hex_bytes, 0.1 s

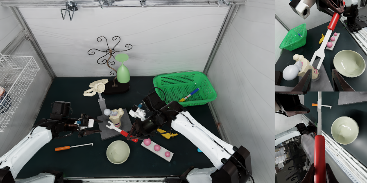R -29 643 291, -74 64 -21, 59 77 25, 18. L -181 678 361, 94 34 11, -2 35 -93, 41. Camera 878, 0 76 65, 100 0 0

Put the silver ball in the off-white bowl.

82B8057EB7E682D809FFF7D47777D884380C7AC8E1
